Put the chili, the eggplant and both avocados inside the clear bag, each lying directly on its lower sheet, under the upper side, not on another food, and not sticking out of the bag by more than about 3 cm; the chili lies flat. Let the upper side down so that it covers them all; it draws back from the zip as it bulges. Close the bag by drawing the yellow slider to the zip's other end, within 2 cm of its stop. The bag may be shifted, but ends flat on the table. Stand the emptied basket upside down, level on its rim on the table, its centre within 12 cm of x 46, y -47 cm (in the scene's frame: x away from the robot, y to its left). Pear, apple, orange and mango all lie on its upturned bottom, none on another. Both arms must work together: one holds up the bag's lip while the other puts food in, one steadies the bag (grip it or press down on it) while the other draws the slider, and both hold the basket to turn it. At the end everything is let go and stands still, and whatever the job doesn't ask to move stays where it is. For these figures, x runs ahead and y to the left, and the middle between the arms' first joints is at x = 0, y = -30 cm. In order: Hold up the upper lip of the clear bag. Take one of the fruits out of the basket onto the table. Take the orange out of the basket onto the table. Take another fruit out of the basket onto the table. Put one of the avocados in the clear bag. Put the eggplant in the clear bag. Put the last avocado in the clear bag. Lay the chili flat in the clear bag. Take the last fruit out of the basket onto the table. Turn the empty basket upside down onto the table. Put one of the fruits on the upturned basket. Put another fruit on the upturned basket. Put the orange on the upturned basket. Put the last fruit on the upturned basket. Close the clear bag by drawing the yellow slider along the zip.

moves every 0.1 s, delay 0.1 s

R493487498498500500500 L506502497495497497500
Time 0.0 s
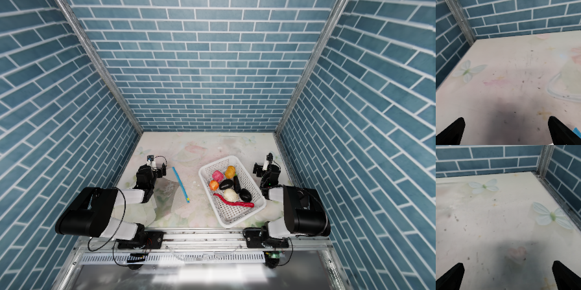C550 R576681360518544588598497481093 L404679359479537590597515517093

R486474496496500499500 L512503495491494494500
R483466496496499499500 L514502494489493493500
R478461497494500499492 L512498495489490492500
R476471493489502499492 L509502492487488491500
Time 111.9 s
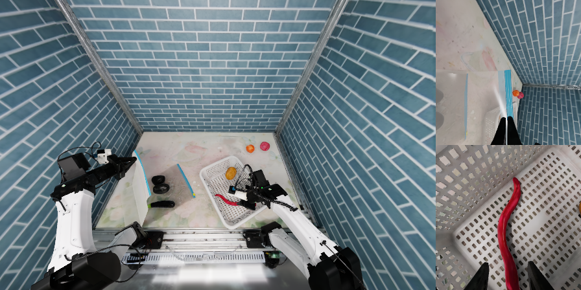C550 R529680304453587514524497597041 L405628336545540580536410525003

R501506490497498500500
R501505490497498500500
R501505490497498500500
R501505490497498500500
R501505490497498500500
R501505490497498500500
R501505490497499500500
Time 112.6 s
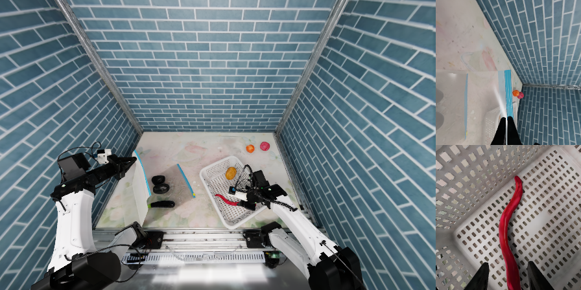C550 R529681303453587514523497597041 L405628336545540580536410525003

R501504492497499500500
R500502495
R500501498
R500501498
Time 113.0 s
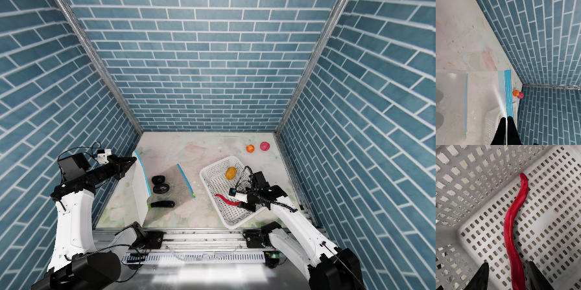C550 R529681301453587512522499597041 L405628336545540580536410525003

R500501498
R500501498
R500501498
R500501498
R494514501
R487527503
R481537506
R477538511
R483524516504503501500
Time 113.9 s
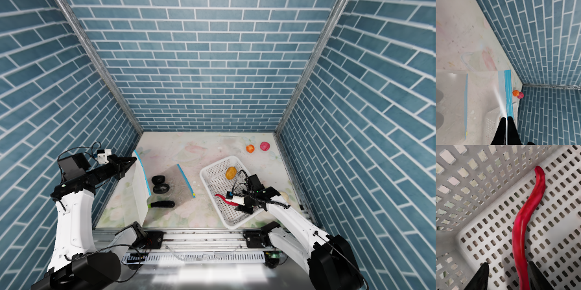C550 R525690299453588506519504598041 L405628336545540580536410525003

R487517517506504501500
R489512518506505501500
R492510514505504500500
R496506511504504499500
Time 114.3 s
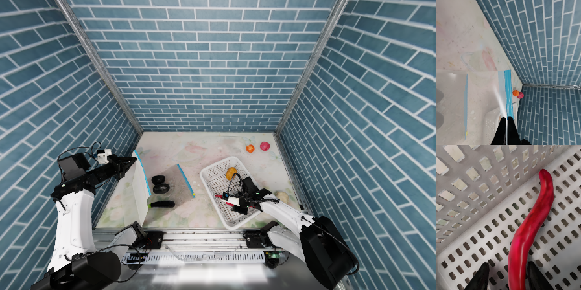C550 R520696302450587508519502598041 L405628336545540580536410525003

R501505507502504498500
R503505504501503497500
R503505504501503497460
R503505503501503497460
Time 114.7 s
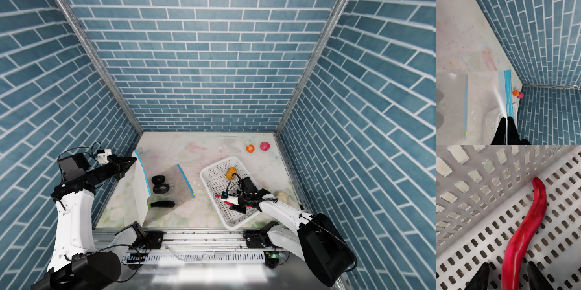C550 R520696303450586509520501598030 L405628336545540580536410525003

R504505503500503497482
R504505502500503497488
R504505502500503497488
R504505502500503497489
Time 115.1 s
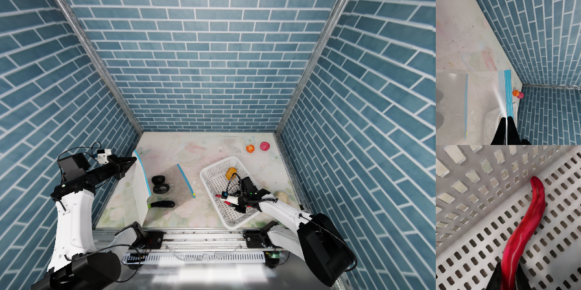C550 R520696303450586510520501598012 L405628336545540580536410525003

R501482504500503497490
R498459507500503497490
R492437510500505498490
R487425512500508500490
R488428506496511499490
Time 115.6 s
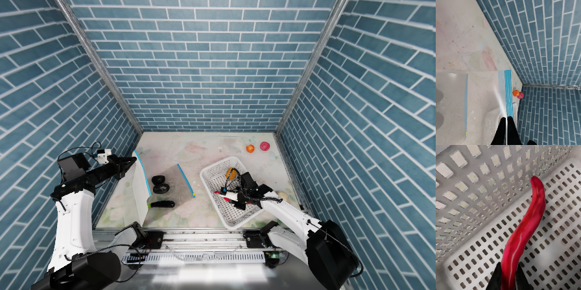C550 R516681307449585513522499598012 L405628336545540580536410525003

R490433501492514499490
R488437502492517499490
R485440504492518499490
R478456508492518499490
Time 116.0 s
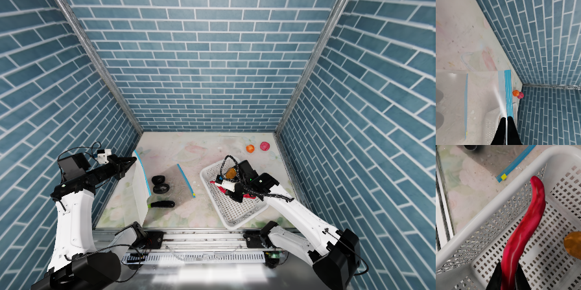C550 R511661308448585514530503595012 L405628336545540580536410525003

R472469512493517499490
R475481512494515499490
R470487516496515500490
R466487520499515502490
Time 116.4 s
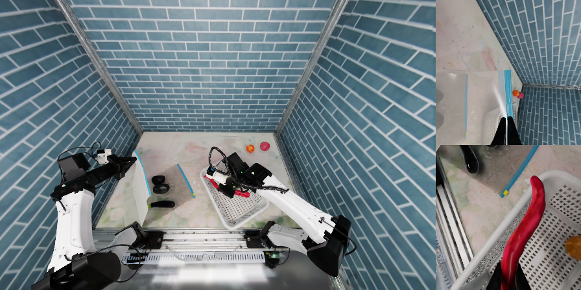C550 R502653309451587511541511591012 L405628336545540580536410525003

R458487522500514503490
R467487521502512504490
R465486523503512505490
R462485524504512506490
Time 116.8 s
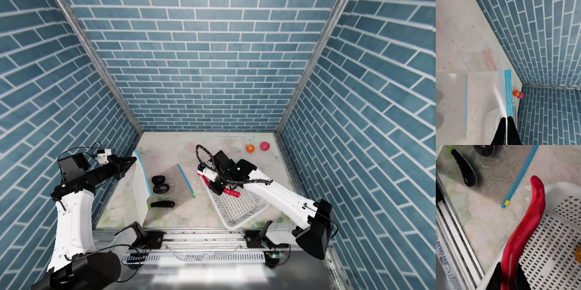C550 R492654312454588511549515586012 L405628336545540580536410525003

R453484526504512506490
R461486523504510506490
R462488524504511506490
R460489524503512506490
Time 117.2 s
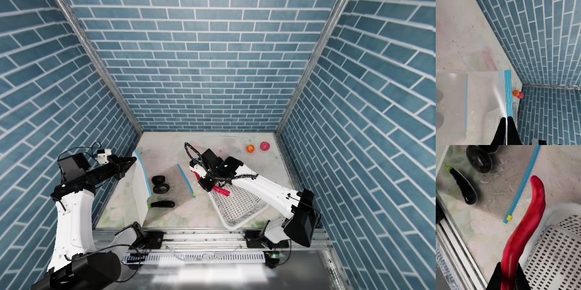C550 R482654316454588513555517581012 L405628336545540580536410525003

R452490526503513506490
R450497526503513506490
R453504525503514506490
R456506524503514507490
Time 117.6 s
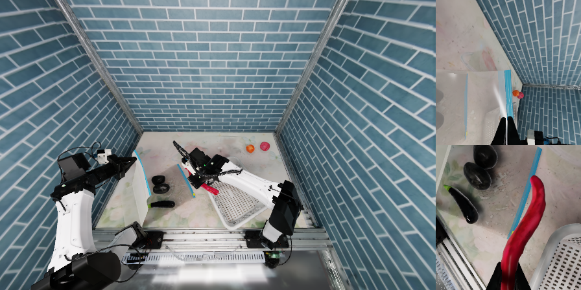C550 R470657320455588515562519576012 L405628336545540580536410525003

R457508524503514508490
R457510524504513508490
R456511525504513508490
R464503521505510508490
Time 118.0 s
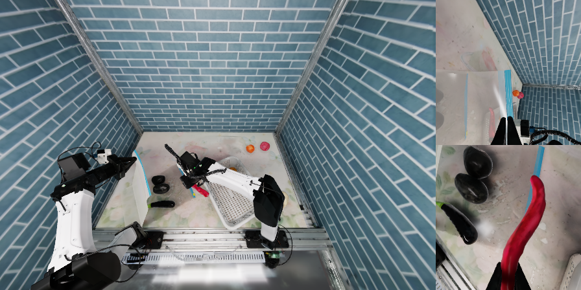C550 R458668324456588516570522568012 L405628336545540580536410525003

R464503521505510508490
R462504521504511509490
R456509524504512509490
R464506520504510507490
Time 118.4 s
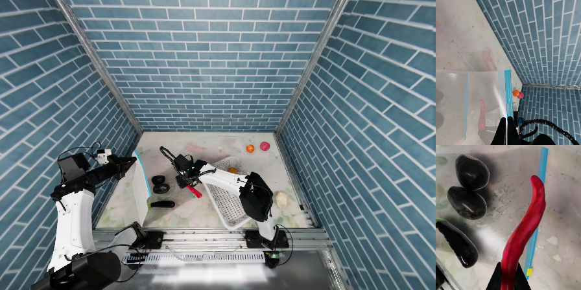C550 R452673327456588518574525563012 L405628336545540580536410525003

R465508519504510507490
R463507520504511507490
R458508523505511508490
R464506520504510507490
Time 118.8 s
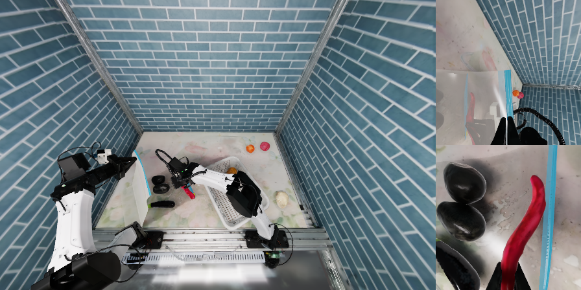C550 R443681329456588520578527556012 L405628336545540580536410525003

R472508517504508506490
R477505516505507506490
R476503516506506507490
R477502515506505506490
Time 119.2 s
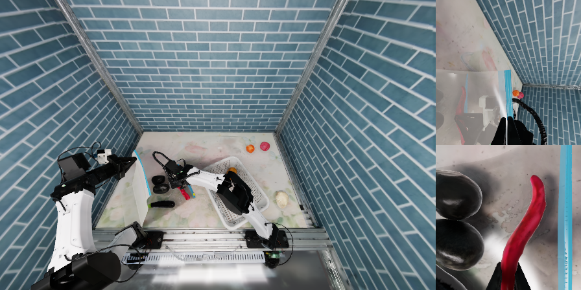C550 R438689332457588521581528551012 L405628336545540580536410525003

R478500514506504506490
R480495513506504506490
R483493513506503506490
R485493512506503506490
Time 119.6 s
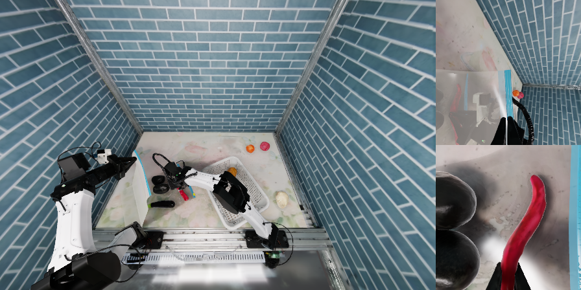C550 R436693332457588521582528550012 L405628336545540580536410525003

R485495512506503506490
R486498511506503505490
R488502510505502504490
R490502509505502503490
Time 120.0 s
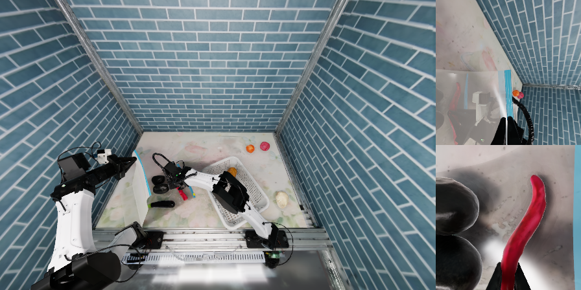C550 R434694333455586522582530550012 L405628336545540580536410525003

R491499508505502503490
R491497508505502503490
R492496508505502503490
R492497508505502503490
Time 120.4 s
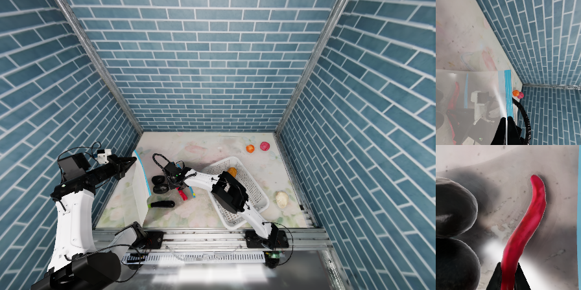C550 R434694334454586523581530550011 L405628336545540580536410525003

R492497508504502503490
R493497507504502502490
R493497507504502502490
R493497507504502502490
R493497507504502502490
R493497507504502502490
R493497507504502502490
R493497507504502502490
